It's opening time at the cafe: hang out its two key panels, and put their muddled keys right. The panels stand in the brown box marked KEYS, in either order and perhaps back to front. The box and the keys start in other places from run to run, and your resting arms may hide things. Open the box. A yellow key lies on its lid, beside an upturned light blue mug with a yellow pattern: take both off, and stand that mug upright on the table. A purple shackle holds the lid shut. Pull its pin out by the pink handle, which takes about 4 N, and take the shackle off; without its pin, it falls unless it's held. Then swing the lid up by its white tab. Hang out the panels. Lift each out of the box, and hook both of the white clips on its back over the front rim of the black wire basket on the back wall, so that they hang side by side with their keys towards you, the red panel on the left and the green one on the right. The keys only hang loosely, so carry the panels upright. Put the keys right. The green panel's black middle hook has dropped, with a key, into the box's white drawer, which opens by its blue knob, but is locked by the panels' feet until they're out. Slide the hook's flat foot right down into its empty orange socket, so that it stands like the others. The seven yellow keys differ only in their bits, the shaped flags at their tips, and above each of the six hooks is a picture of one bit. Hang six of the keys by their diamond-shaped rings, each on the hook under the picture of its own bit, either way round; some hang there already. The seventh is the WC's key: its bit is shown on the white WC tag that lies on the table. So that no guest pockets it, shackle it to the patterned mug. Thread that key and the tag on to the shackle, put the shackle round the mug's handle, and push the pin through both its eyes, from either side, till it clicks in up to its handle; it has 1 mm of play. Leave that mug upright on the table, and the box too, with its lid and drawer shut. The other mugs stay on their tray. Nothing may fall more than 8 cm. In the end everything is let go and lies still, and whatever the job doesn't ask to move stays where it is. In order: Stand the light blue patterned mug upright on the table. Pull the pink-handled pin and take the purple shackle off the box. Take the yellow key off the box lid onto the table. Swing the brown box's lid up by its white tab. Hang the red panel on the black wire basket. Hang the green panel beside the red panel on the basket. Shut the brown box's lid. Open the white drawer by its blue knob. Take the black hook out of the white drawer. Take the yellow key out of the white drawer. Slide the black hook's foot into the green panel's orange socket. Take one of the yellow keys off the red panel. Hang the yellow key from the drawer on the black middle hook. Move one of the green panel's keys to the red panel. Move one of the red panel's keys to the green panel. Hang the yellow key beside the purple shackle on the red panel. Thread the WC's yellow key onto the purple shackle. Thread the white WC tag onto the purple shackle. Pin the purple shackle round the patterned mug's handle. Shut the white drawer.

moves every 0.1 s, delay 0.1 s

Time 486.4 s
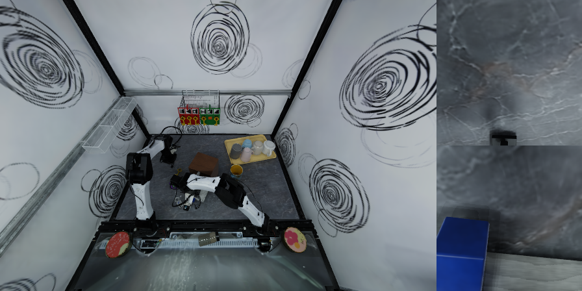C550 R460717332504598520403499524030 L411713385500600502599501487022

R501502502 L496513494
R501501502 L496513494
R501501502 L497511494
L498507497
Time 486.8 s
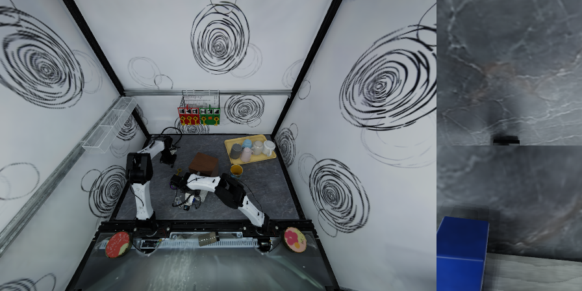C550 R460717332504598520403499524030 L411716384499600500599501487022

L500502499
hold
hold
hold
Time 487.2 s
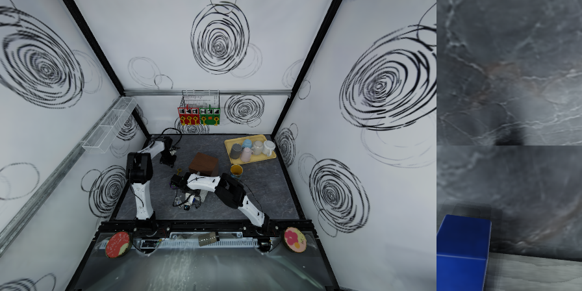C550 R460717332504598520403499523030 L410717384500600500599500488022

hold
R501500500500500500470 L500499500500500500478
R501501500500500500470 L500499500500500500478
R499500500500500500490 L500499500500500500493
R499500499500500500494
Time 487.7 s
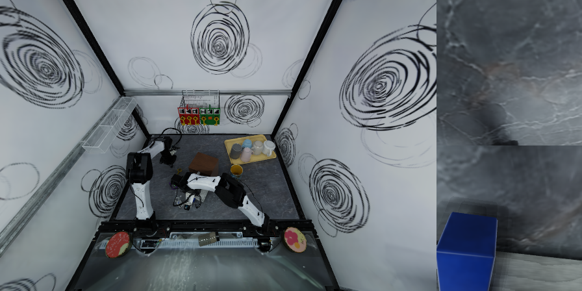C550 R461717333504598520403499523006 L410717384500600500599500488004

R499500499500500500494
R499500499500500500494
R498488497 L502486499501500501497
R498476495500499500494 L504473499
R501464492 L512460503508501502497
R504454491500501501494 L520447508516502503497
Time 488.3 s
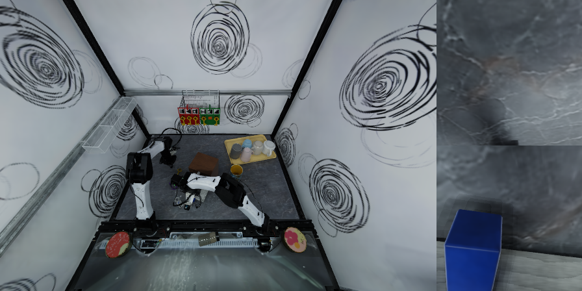C550 R461716332505598519403501523006 L410716383500600498599500488004

R517459484500504501494 L524442512522501504497
R527463477500507502494 L527445510524501504497
R531469474500507503494 L521457511522499504497
R533477474500508503494 L517464512521498503497
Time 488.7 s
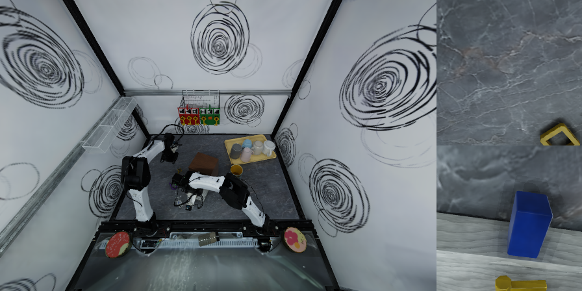C550 R467711329508598518404503526006 L418702383499599514599503484004

R534483477500509503494 L517464514522498503497
R532485479501510504494 L518461514523498503497
R532484485502511505494 L520457515525498502497
R533485490503511505494 L520455516526498502497
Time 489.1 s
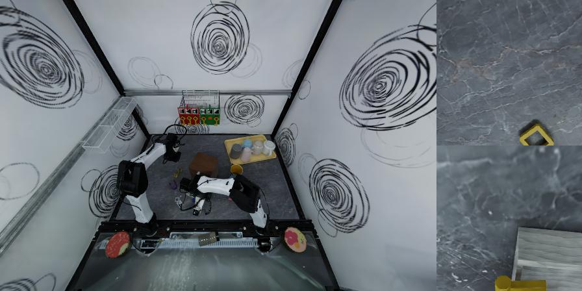C550 R483709321512598515407506535006 L424695384497595530598509483004

R534486494503512505494 L518455515526497501497
R536488498503512505494 L519454515526497501497
R538489502503513505494 L519453515527497500497
R537490504503513505494 L519453515527497500497
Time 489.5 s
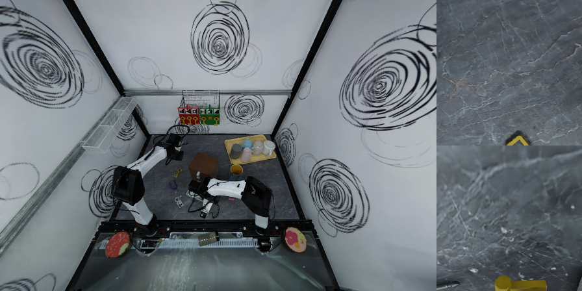C550 R494709318513598514410506543006 L430688385496590544598513483004

R537491504503513504494 L519451515528496499497
R537493504503512504494 L520449515528496498497
R538494504503512503494 L520449514528496497497
R539495505503512503494 L520447513528496496497
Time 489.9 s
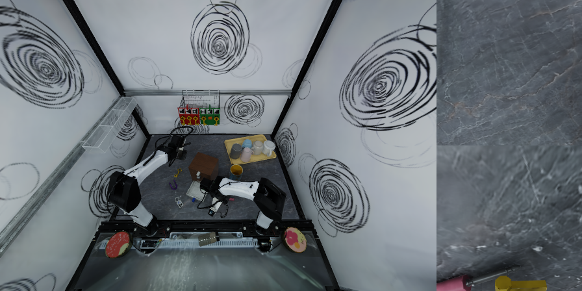C550 R510709319514598513417505556006 L437680386495579561597517485004

R538496506504513503494 L520445512529496496497
R538497506504513503494 L520444512528496495497
R538498506504513502494 L521443511529496494497
R539498506504513502494 L522441510529495493497
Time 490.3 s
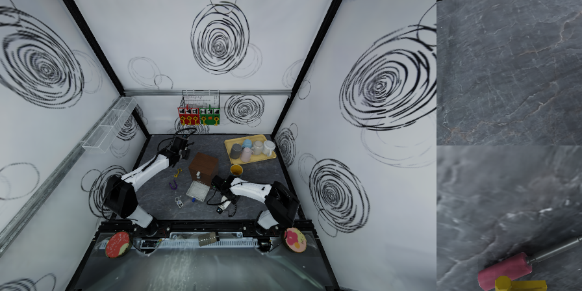C550 R523711320515598512426504568006 L444671387497567574597519487004

R539499506503512501494 L521442508529495493497
R540499504503512501494 L522439507529495491497
R541499503504512501494 L521438506529495490497
R540500501504511501494 L520437505529495490497
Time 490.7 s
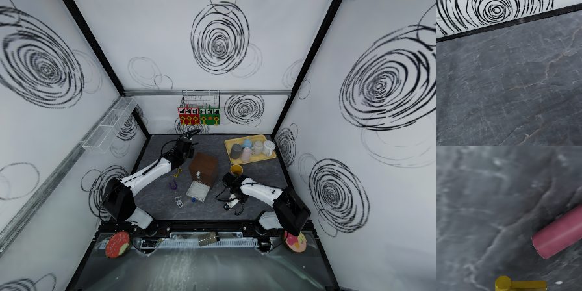C550 R537712321516598509439503579006 L451663388498553585598519490004

R537499500504510500494 L522434503530495488497
R534499500503508499494 L523431501530495487497
R527499500503506499494 L520434500528495488497
R516497501503503499494 L518433498527495487497
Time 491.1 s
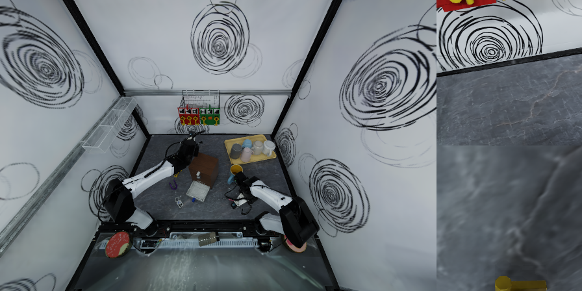C550 R548713320517598508449501586006 L459655388500538592599516493004

R507496502503499499494 L516436497526495488497
R503495503503498499494 L515440497524495488497
R503496502503499499494 L513445497522496488497
R503496502503499499494 L507456498517496490497
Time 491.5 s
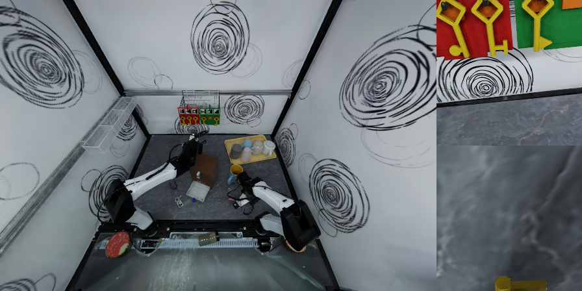C550 R550714320517598508450501587006 L465644387501522598599511497004

R503496502503500499494 L507460498515496491497
R503496502 L507463498513497491497
R502497501 L508464497513498491497
R502499500 L508463497513498491497
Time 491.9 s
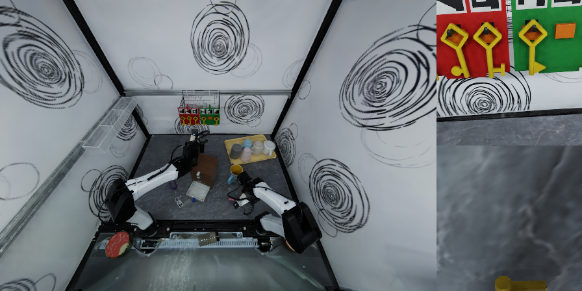C550 R550713321517598511450499587006 L467640387500515599600508499004

L507462497513498491497
L507463497512498491497
L507462497512498491497
L506463497512498491497
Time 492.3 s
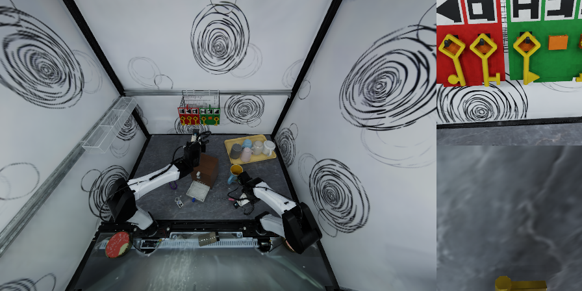C550 R551713321518598511450499587006 L469638387500510599600507500004

L505464497511499491497
L503466497510499492497
L502468497509499492497
L502469497508499492497
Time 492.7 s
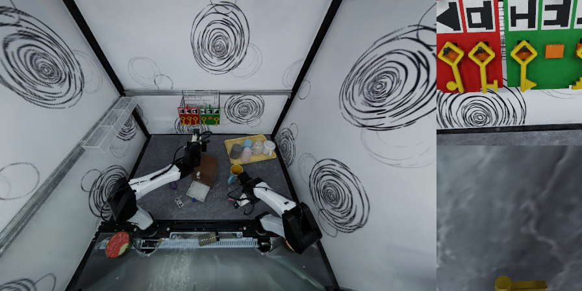C550 R551713320518598511450499587006 L470637387499508600600506500004

L502470497508499492497
L501473497507499493497
L500482498505499495497
L499490499503500497497
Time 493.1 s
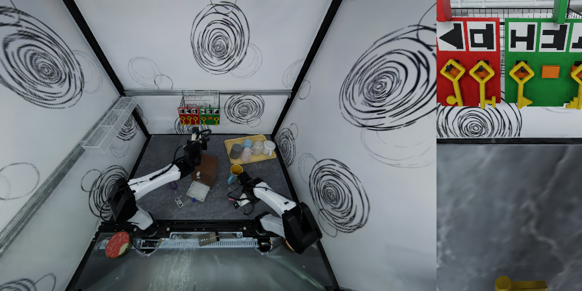C550 R551713320518598511450499587006 L471631386499503600600501501004

L499495499
L500498499
L500499499
hold
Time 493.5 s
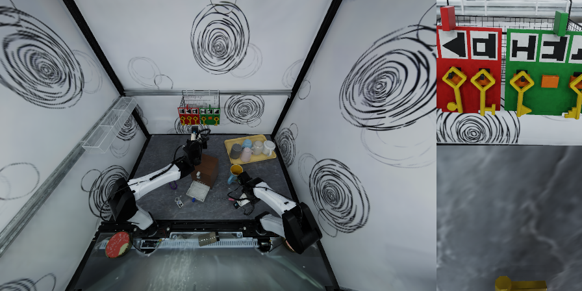C550 R551713320518598511450499587006 L470629386498500600600499502004

hold
R500507500 L505500512
R500514500 L509500525500499501497
R500516500 L516502537
R499514502 L521511544498499504497
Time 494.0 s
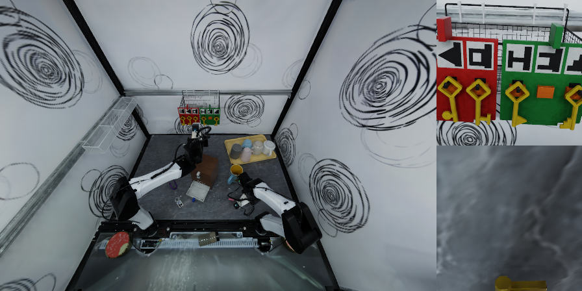C550 R551715320518598510450500587006 L473626389498498600600497502004

R498510504 L519515542497500505497
R497509504 L519514542496500505497
R498509503 L519512541496500504497
R499509502 L518512540496500504497
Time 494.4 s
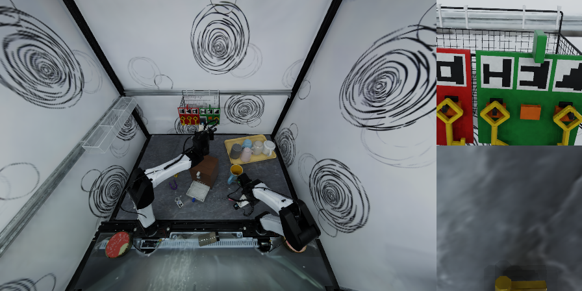C550 R551717320518598511450500587006 L481625403497497600600497503004

R499507502 L514518540496501505497
R499505501 L511521541495501506497
R499504501500500500514 L505520541495501505497
R499504501500500500514 L502518541495501505497
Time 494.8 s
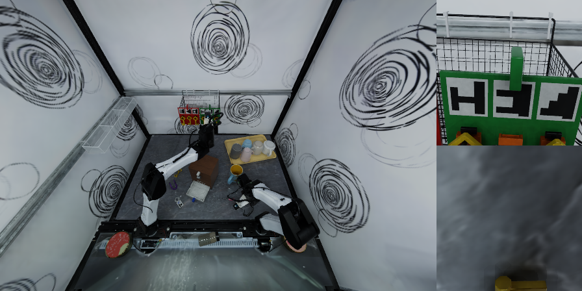C550 R551718320518598511450499587007 L485625413496497600600497504004

R498491499500500500512 L500518534495501505497
R496477498 L500518530495501504497
R497470498500505501527 L501520524495501504497
R497467500501510502526 L501521522495501504497
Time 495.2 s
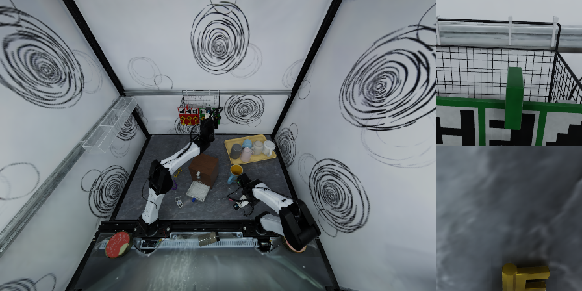C550 R551716320518598511451499587026 L485624422496497600600498504004

R501478496500517502513 L500521517495501504497
R504488493499522502500 L500521513495501504497
R504494493499525503500 L499519510495501504497
R504494496500527504500 L499517509496501503497
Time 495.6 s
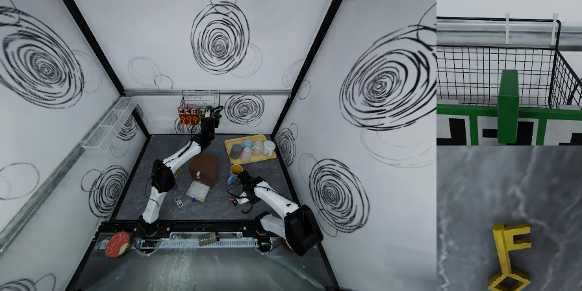C550 R552710319519598509467498594045 L485625424497498600600499503004

R502493499502527505500 L499517509496500503497
R500493500502527505500 L499518509496500503497
R499493499503527505500 L499516508497500503497
R499493499503528505500 L499512505498500502497
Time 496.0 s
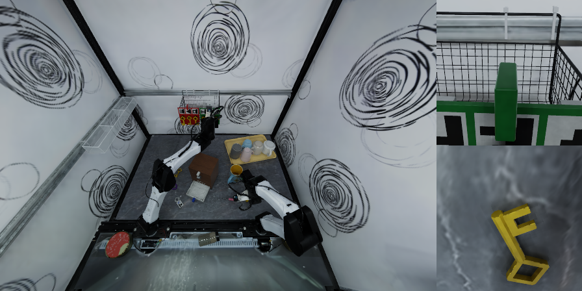C550 R554709319519598506493496600045 L485628426497500600600501503004

R500493499503528505500 L500505502
R500492499503528506500
R499491499504528506500
R499491499504528506500
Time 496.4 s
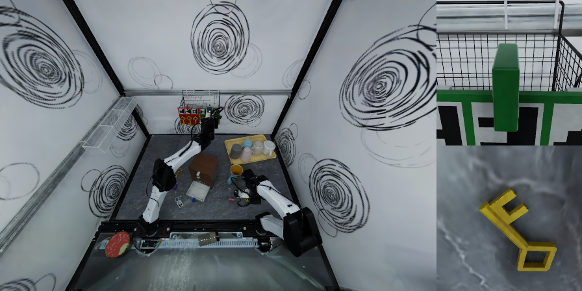C550 R555708318518598503517494598045 L485630427497501600600502503004

R499491499503528505500
R499491499503528505500
R499490499503528505500
R499490499504528505500
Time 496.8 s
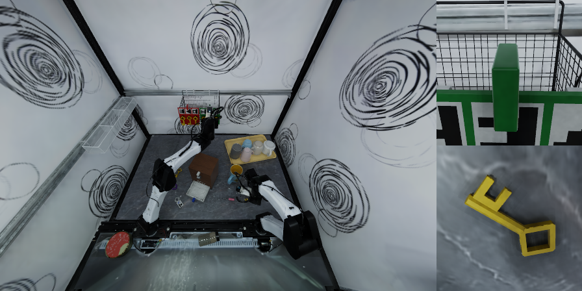C550 R557707316516599501542492590045 L485630427497501600600502503004

R499490500504528506500
R498490500504528506500
R498491501504528505500
R497491503504528505500
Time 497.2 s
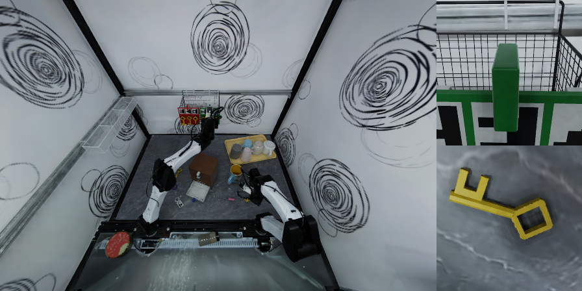C550 R558705315514599500568491573045 L485630427497501600600502503004

R497492504504528505500
R497492506504528505500
R496492507504528505500
R496492508504528506500
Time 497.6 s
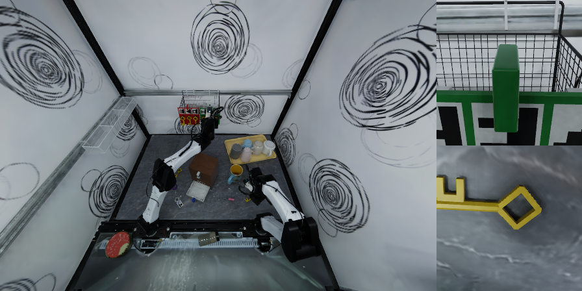C550 R559704315512599499583490555045 L485629427497501600600502503004

R495493510503528506500
R495494511503528506500
R494495513503528505500
R494495514504528505500
